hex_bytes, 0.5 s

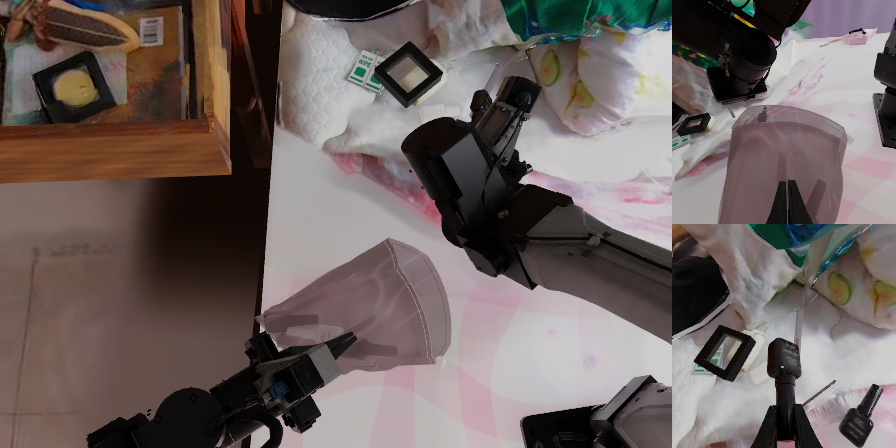R 167 708 329, 18 58 79, 91 21 -36, 13. L 9 665 75, 84 16 52, 50 14 -85, 3. Camera 815, 0 96 29, 100 0 0

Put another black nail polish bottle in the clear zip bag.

7BC8D4554B1B74D4E6FFF800800800800800800FFF
